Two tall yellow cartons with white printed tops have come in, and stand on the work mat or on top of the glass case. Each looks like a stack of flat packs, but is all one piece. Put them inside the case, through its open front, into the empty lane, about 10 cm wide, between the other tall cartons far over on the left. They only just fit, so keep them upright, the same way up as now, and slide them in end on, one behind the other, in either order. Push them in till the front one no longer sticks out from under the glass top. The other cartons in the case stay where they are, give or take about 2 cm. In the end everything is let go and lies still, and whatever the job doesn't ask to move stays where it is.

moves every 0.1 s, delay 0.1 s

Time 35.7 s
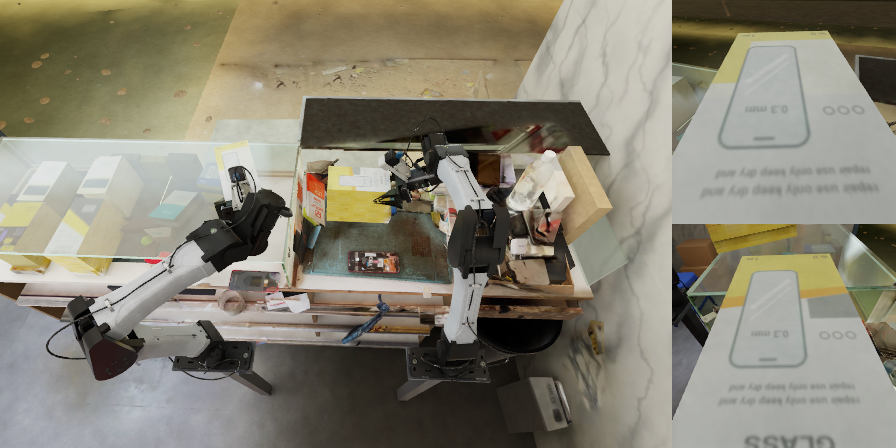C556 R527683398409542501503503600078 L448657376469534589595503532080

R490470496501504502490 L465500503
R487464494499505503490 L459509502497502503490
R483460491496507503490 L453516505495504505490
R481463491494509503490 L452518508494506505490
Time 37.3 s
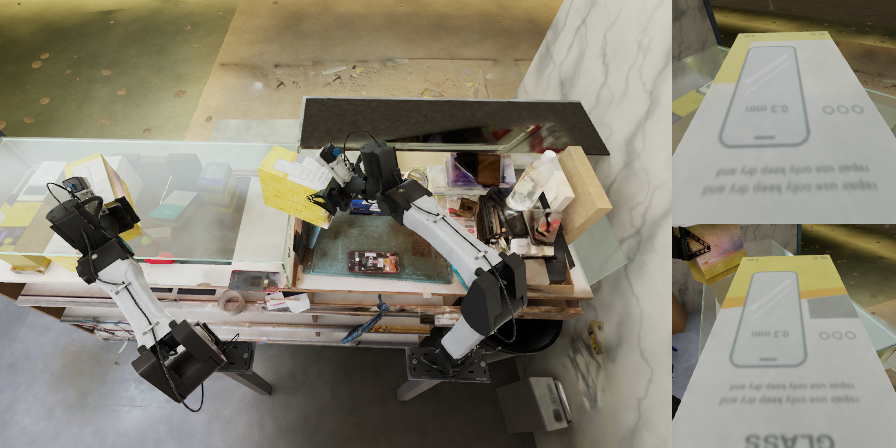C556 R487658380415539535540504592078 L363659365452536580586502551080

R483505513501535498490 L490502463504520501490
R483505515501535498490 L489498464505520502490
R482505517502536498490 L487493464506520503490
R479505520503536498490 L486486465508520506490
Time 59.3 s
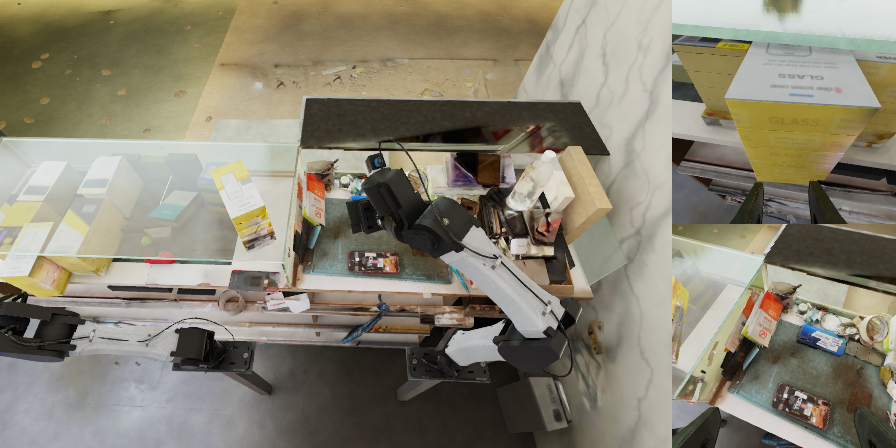C556 R521648362476564573595499532091 L291710331490539591599498512031

L508500520501502496500
L504492526501503500500
L501486533501504503500
L503486536501504501500
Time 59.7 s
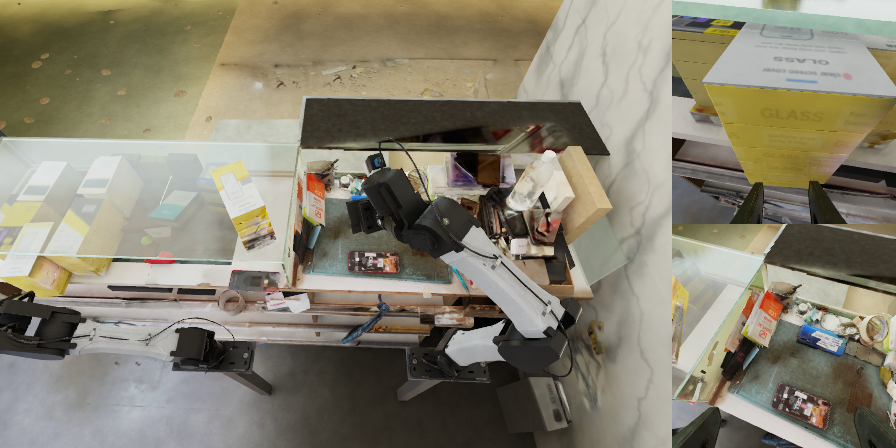C556 R521648362476564573595499532091 L292713335491539592599496511031

L505487534500504499500
L505488533500503498500
L504488535500504499500
L504488537500504500500
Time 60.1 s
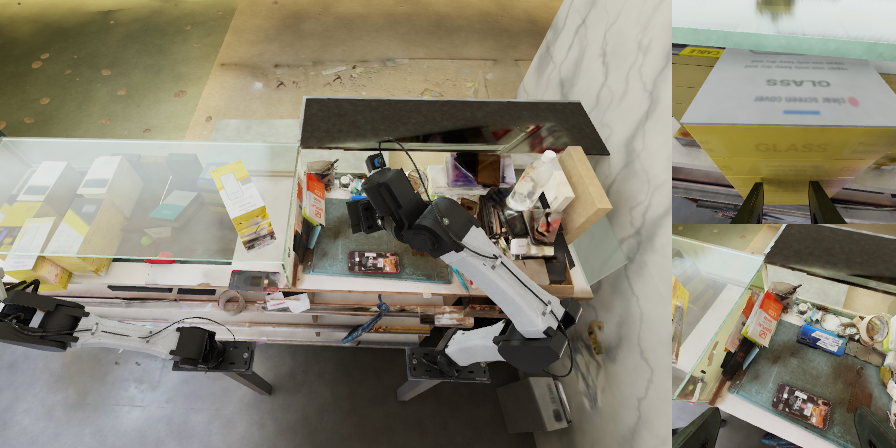C556 R521648362476564573595499532091 L292713343494538592600496508031

L503489538500504500500
L502490537500504500500
L502491537500503500500
L501494536500503500500
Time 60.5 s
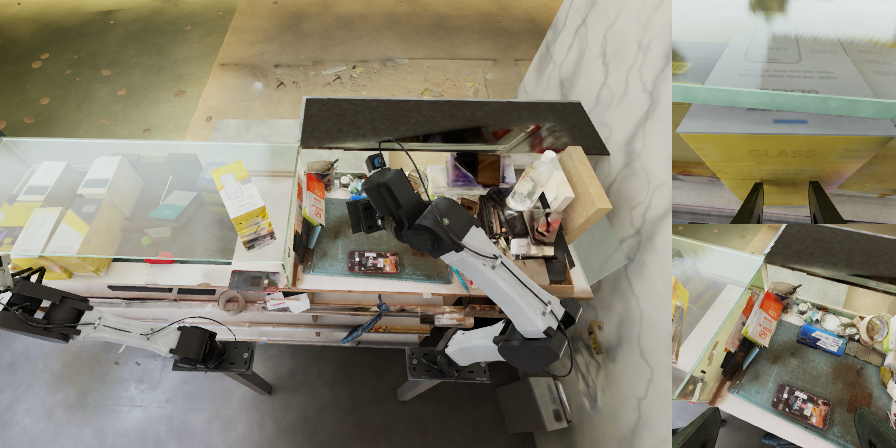C556 R521648362476564573595499532091 L292711352497538592600497504031

L503498534499502498500
L503499533499502498500
L501500525
L500500518499501499500
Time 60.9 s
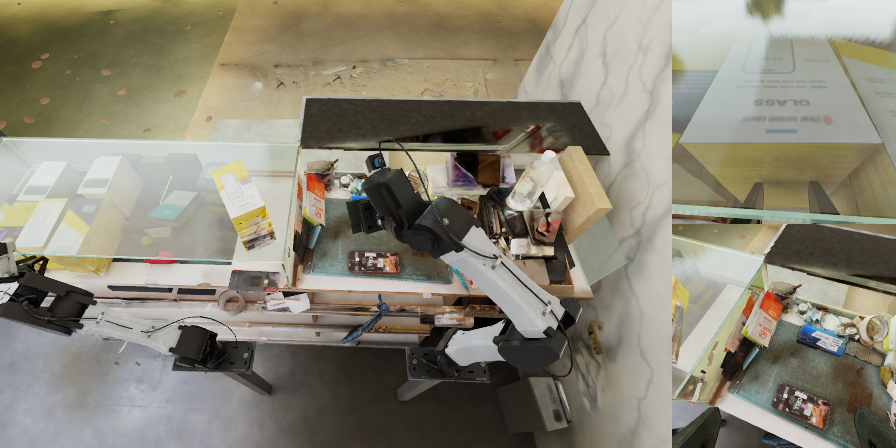C556 R521648362476564573595499532091 L292709360499538592600498502031

L496500504500500501500
L494500493500499502500
L492500479500498503500
L491500468500498504500
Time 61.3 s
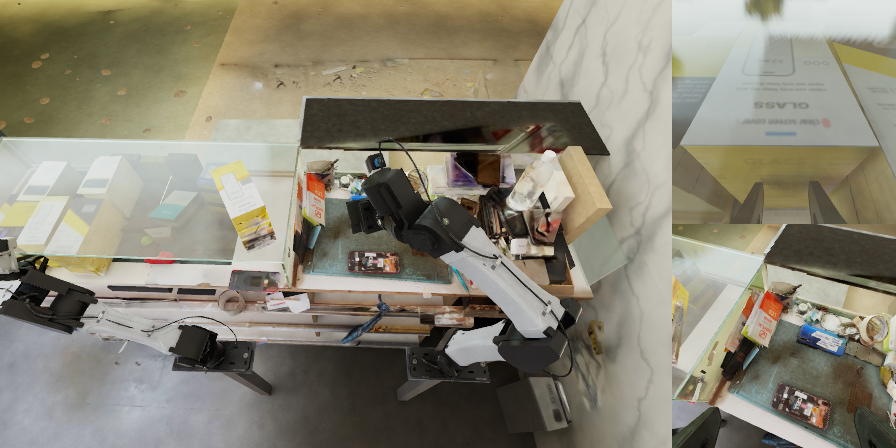C556 R521648362476564573595499532091 L293709361499538592600498502031

L491499470500498504500
L492498467501497505500
L497499467501497503500
L502500474
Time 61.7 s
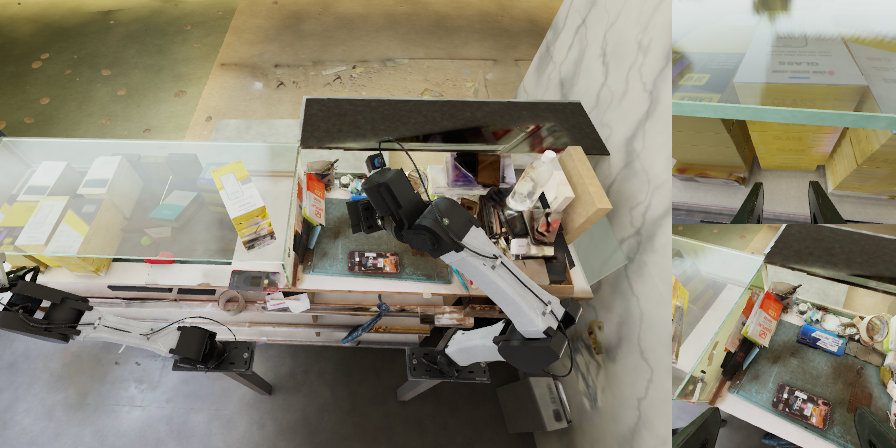C556 R521648362476564573595499532091 L290710349494539592600499507031

L513488473500496498500
L522475474501495496500
L527458479501493497500
L524442484500492501500
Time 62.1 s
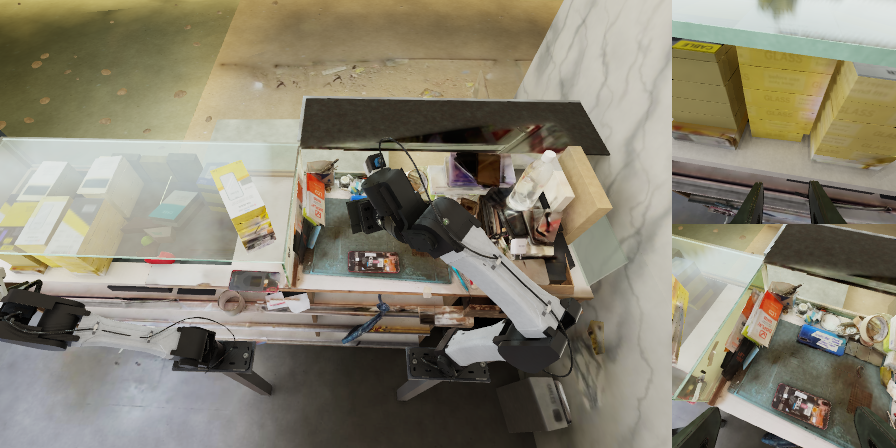C556 R521648362476564573595499532091 L295711340493540592599492511031

L522437488500491503500
L522441490500490502500
L521448488500490501500
L519452487499489500500
